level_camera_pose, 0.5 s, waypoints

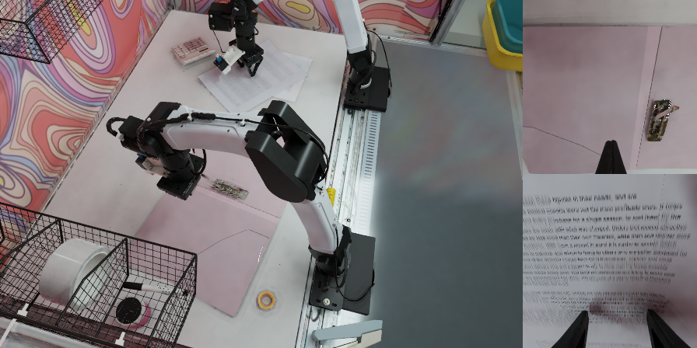R -49 789 871, 1 100 -2, -62 2 78, 54. L -173 714 376, 2 100 0, 41 0 91, 0. Camera 810, 0 86 51, 100 0 0
R488697468501600498438502578054 L457678344502600500541500591000

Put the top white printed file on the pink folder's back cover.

R489699468504600499438503578049 L457678344502600500541499591000
